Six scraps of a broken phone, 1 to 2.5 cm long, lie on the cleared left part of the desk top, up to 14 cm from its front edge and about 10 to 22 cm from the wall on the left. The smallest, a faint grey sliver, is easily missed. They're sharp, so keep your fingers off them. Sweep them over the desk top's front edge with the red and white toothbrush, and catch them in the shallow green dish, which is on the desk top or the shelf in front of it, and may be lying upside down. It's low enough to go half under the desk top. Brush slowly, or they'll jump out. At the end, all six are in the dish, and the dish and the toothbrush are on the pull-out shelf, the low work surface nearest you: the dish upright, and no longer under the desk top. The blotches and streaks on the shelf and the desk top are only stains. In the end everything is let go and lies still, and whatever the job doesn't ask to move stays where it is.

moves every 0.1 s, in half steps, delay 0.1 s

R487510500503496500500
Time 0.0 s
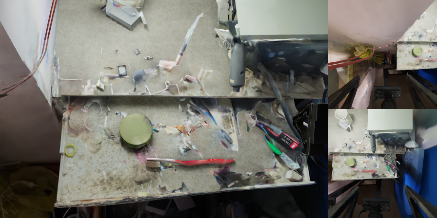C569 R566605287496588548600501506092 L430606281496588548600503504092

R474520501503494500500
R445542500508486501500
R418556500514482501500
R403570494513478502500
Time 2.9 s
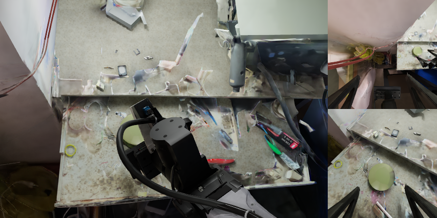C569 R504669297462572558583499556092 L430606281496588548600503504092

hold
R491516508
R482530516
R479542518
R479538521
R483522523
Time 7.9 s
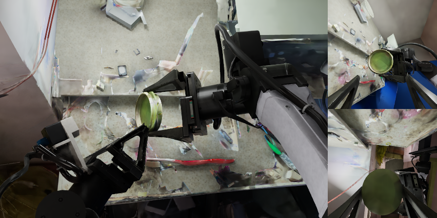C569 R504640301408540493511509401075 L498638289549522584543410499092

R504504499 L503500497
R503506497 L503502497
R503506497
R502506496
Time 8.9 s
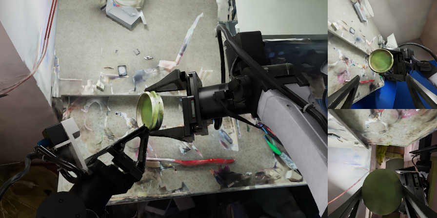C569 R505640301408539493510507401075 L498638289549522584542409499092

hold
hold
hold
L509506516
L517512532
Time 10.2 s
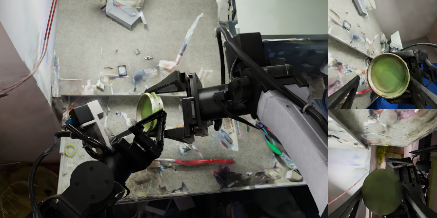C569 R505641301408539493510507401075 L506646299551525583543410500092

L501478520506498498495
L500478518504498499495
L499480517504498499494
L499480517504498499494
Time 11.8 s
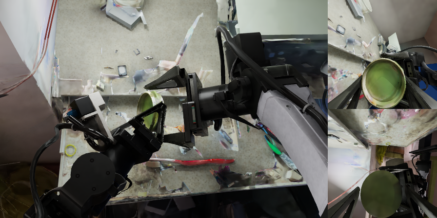C569 R505640301408538493510507401091 L507643302550522584543410498075

hold
hold
R518492500
R538484499 L499504498
R551476507 L499504498
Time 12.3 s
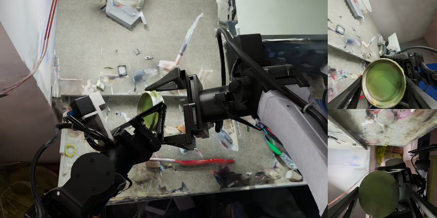C569 R506640299408539492510503401092 L507643302551521583542410497075

R556472515513498502500 L494504500
R553472515515496503500 L483514499496494511500
R554474517520496501500 L478522495496492520500
R548486482530494501500 L465530490496492538500
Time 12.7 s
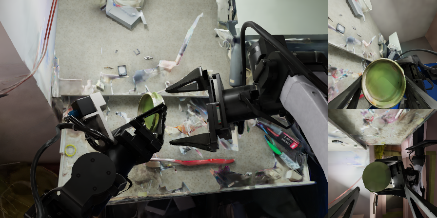C569 R516636299408538491509498400092 L506645301550525583545411499075

R544498447536490498500 L456528488502492551500
R530504440553480494495 L451522486504494560500
R522502455573470490495 L449524486505496564500
R521506472589462487494 L450524488504498566500
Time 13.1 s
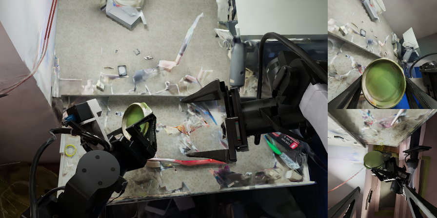C569 R521635292408538493514514402089 L499654299538542582567426507075

R522514476590458485494 L451520489505502564500
R524518479592456484494 L455516491504504566500
R526520481593454483494 L457514493504508566500
R527520482592452481494 L464514504501510565500
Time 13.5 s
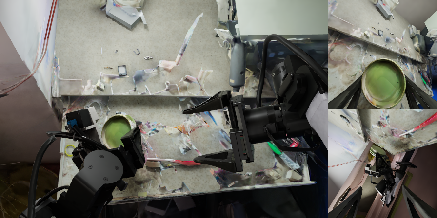C569 R524637289411545493532551420080 L490663296521557579589454509075

R528520486592450481494 L471516515501512565500
R529522488589446481494 L484520527498512562500
R529524491589446481494 L488528529494512558500
R530524492589442481494 L494518524497510545500
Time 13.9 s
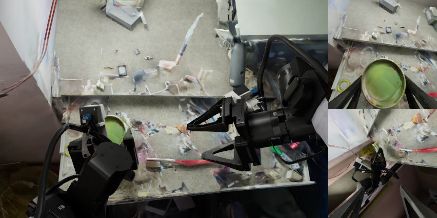C569 R527639287416554494551575458071 L486668298506564577599485505075

R530522492587442481494 L499506520499508533500
R530522492587440481494 L499498511501506520500
R530522492584438481494 L500496506502504511500
R530522492582436479494 L501494502501502507500
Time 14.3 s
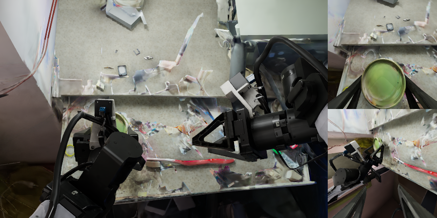C569 R530642286421561495561579506062 L485670300499566575600500501075

R532524494581434480494 L503496500501502507500
R532524494580432479494 L503494500
R532522494578430480494 L503496500
R530522492577430479494 L501496502
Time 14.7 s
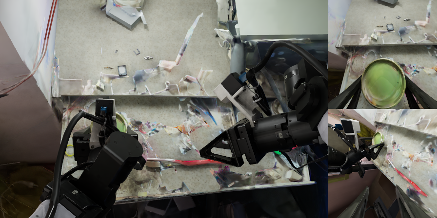C569 R533646285427568495556564553053 L484670301498566575600502501075

R532522494574428479495
R532522494571426478500
R532522494570426477500
R530520492564430479500
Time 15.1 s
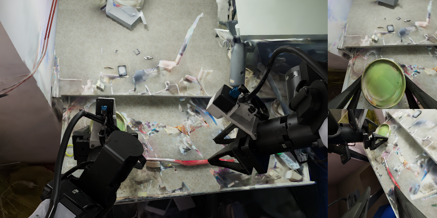C569 R537649285434575497535535587047 L484669301497565576600503501075

R529516494557434480500
R525514495544448483500
R520512496532460485500
R516508497521476490500
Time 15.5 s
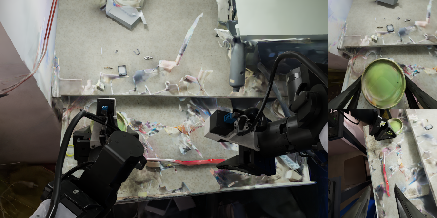C569 R540651285439580498508509599047 L484669301497565576600503501075

R513504497512486492500
R510502497508494493500
R510502497506498495500
R509502498503500495500
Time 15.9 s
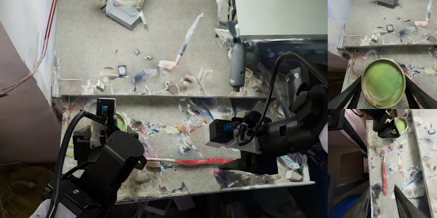C569 R540652285441581498500503600047 L484669301497565576600503501075

R509500498
R506500498
R504500499
hold
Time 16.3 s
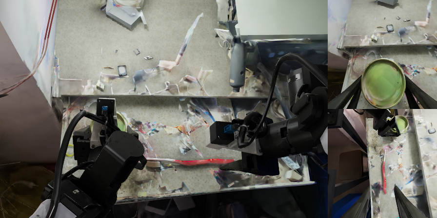C569 R541652284442582498500502600047 L484669301497565576600503501075

hold
hold
hold
L495514515
L488530529
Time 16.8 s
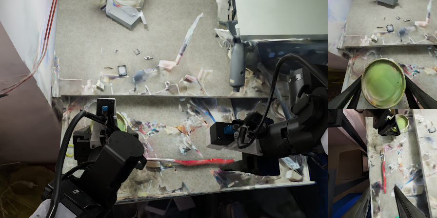C569 R541652284443582499500502600047 L484670301497565576600503501075

L484540537
L478544542
L483534544
L488524547
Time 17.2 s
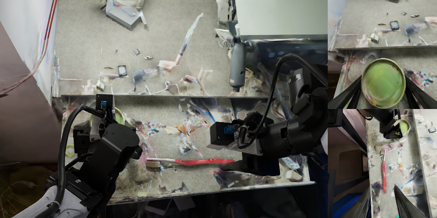C569 R541652284443582499500502600047 L482676307496565576600504502075

L494512548
L498504552
L498502547
L496502541
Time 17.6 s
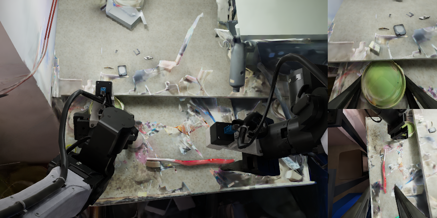C569 R541652284443582499500502600047 L482678314496565576600504501075

L495504522
L496502511
L497502505499502496516
L495502504499502496516
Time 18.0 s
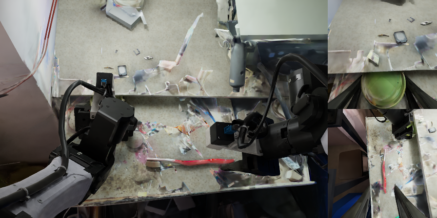C569 R541652284443582499500502600047 L482678318497565576600504501078

L495504504499500496509
L494504502
L496504501
L498504501
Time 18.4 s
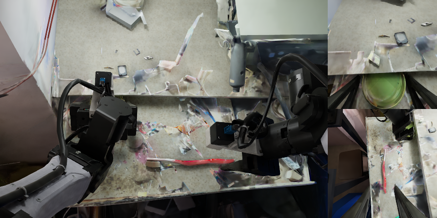C569 R541652284443582499500502600047 L481678318497565576600503501090

L500478476
L501452452
L501424433
L504406428506498498500
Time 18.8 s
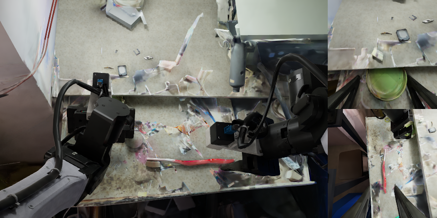C569 R541652284443582499500502600047 L480676315497568574600504500090

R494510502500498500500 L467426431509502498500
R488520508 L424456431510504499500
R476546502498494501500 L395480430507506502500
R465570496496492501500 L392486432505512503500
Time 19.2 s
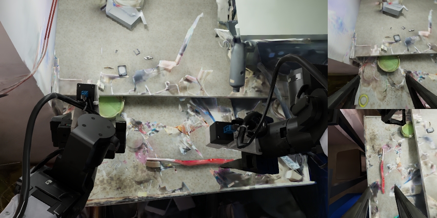C569 R541653286443582501500498600047 L474664305500564577600501499090

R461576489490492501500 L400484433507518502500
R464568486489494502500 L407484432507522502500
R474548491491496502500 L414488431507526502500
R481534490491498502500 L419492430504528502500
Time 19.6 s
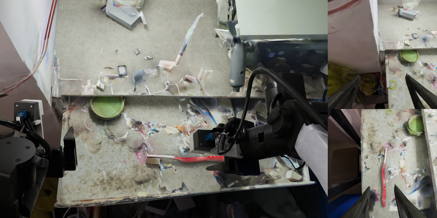C569 R536664286443582499496498600047 L453660296500560580600501499090

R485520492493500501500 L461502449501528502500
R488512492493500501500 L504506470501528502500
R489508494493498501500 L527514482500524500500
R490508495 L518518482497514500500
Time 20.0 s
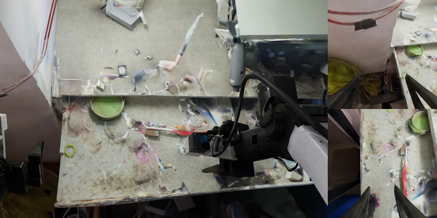C569 R535666286443582498496499600047 L443657290506557582600502491090

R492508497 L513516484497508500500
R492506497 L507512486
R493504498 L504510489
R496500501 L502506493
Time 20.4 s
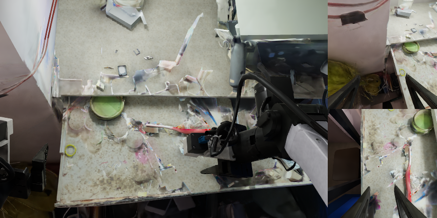C569 R535668285443582496495501600047 L445658289510558581599502487090

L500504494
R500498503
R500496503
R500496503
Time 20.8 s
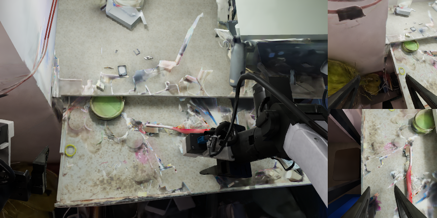C569 R534668285443582496495502600047 L445659288510558581599502486090

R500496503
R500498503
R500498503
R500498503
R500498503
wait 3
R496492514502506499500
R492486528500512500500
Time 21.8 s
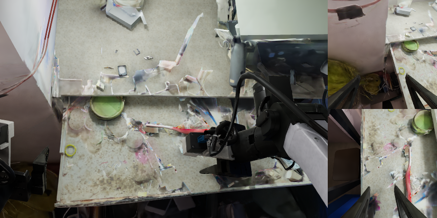C569 R534667285443582496495501600047 L445659288510558581599502486090

R488482547500524500500
R486484554500532500500
R486488551497534500500
R493492532494526500500
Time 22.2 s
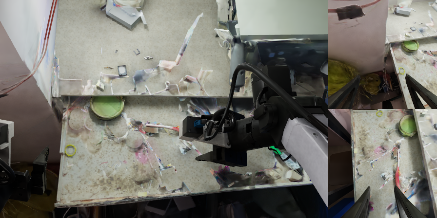C569 R532665292443582504505499600047 L445659288510558581599502486090

R497506527494520500495
R499514527496516498495
R498518525497512497500
R500514524500510497500
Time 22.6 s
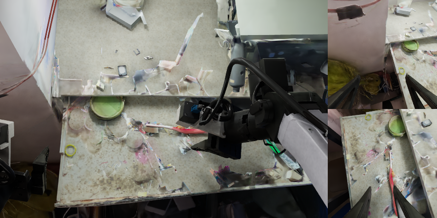C569 R531665297443582507514501599043 L445659288510558581599502486090

R501512523500508497500
R503512519500508497500
R503514519502506496500
R502514517
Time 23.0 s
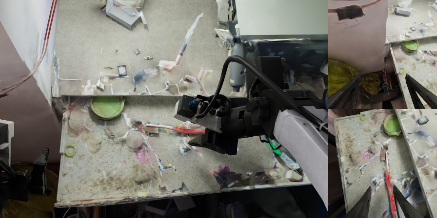C569 R530667299442581509518502598043 L445659288510558581599502486090

R505514515
R505510512
R506506510
R505504509
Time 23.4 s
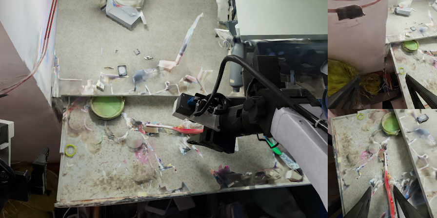C569 R529668300442581509519503598043 L445659288510558581599502486090

R505504509
R507504508
R507504508
R505504506
R504504505
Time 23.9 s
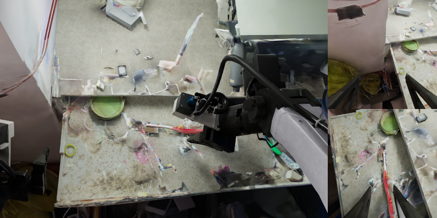C569 R530668301443582510519501598043 L445659288510558581599502486090

hold
hold
hold
hold
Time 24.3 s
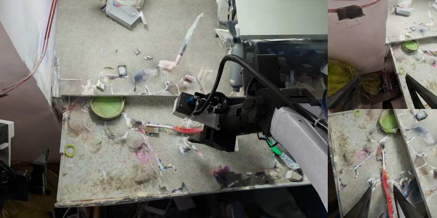C569 R530669301444582510519501598043 L445659288510558581599502486090

R500504500
R498510501
R499514498
R499518496
R499520493
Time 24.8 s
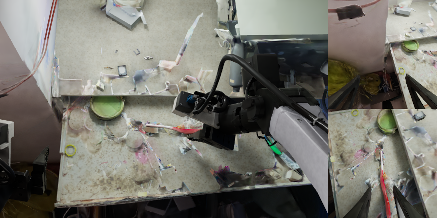C569 R530669303444582512519499598043 L445659288510558581599502486090

R498522489
R497526487494500500500
R497528484493500501500
R499530480492500499500
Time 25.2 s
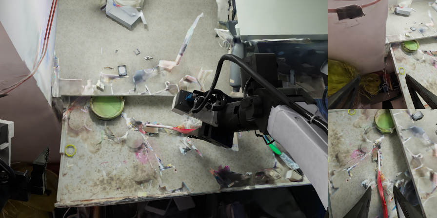C569 R530671305444582513520498598043 L445659288510558581599502486090

R499532477492498499500
R499532477492498499500
R499534474492498499500
R499534474492500499500
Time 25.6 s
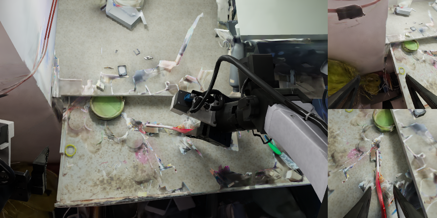C569 R529673305444582513520498598043 L445659288510558581599502486090

R499534474492500499500
R499530474492500499500
R501530473490500501500
R500530476492500499500
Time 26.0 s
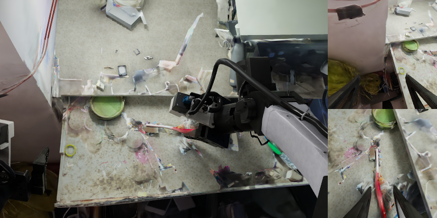C569 R529675305444582513520498598043 L445659288510558581599502486090

R499534474492498499500
R501534473492498499500
R501534473492498499500
R501534473492500499500
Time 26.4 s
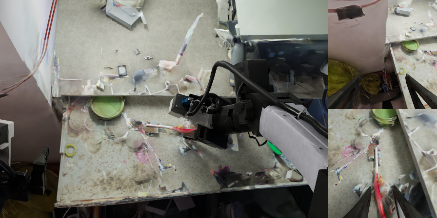C569 R529678306444582513520498598043 L445659288510558581599502486090

R502538472492500499500
R500500500500500500500
R500500500500500500500
hold
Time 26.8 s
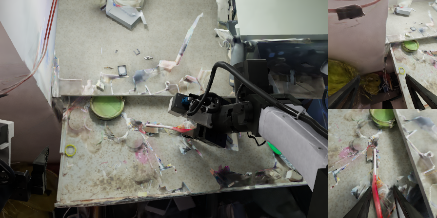C569 R529678307443581515520496598043 L445659288510558581599502486090

hold
R500502497500500500460
R500502497500500500460
R500502497499500498483
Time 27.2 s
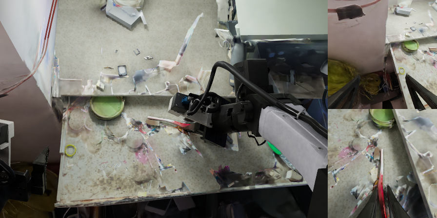C569 R529678307443581515520495598014 L445659288510558581599502486090

R500502494497500500491
R499502496498500501491
R499502496498500501491
R499502496
R499502496
R499502496
R499502496
R499502496
R499502496
R499502496
R499502496
R499502496
R499502496
R499502496
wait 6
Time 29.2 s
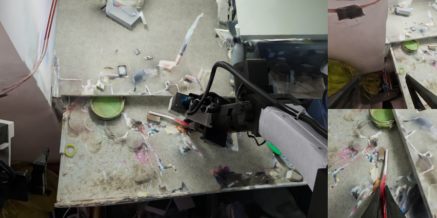C569 R528678307443581515520495598010 L445659288510558581599502486090

hold
R498484489
R493466480
R486446475488512508491
R482424482481524514491
R478416493471538522491 L508492501504506502495
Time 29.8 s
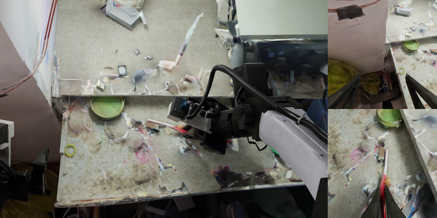C569 R527676301442581510522504597010 L445659288510558581599502486090

R476416500464548529491 L517484498507512505495
R471416506458552531491 L541464496518530511494
R468412512455554531491 L563450491526546518494
R468408517454554529491 L582438488532560522494
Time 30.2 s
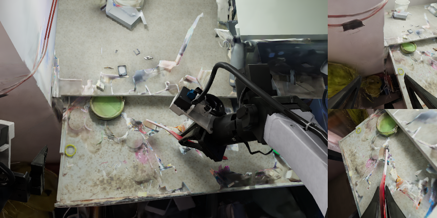C569 R524669295435576503541532585010 L447655288513554583598506481083

R468406517452554530491 L592438484535568522494
R468404517450552530491 L596438483538570526494
R468404517447550527491 L599432483542570524494
R469402522446548526491 L599424483548570525494
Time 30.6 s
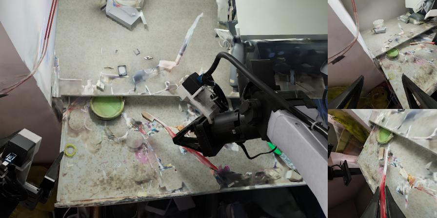C569 R520661294426568499556561557010 L459645287533541585587521456074

R470402526446546526491 L596420483549568524494
R471404528443544526491 L598414482554568522494
R473406526440542525491 L599406483558566521494
R473412526437540525491 L600404485561564519494
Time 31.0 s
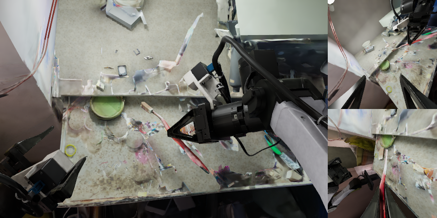C569 R516651294419558496557580518010 L473635285556525579566543439065

R474418525436538524491 L602416486560562517494
R476422524432536522491 L607436490556558515494
R474420522432534522491 L611452494553554512494
R476424524438530519491 L605470499536536508494
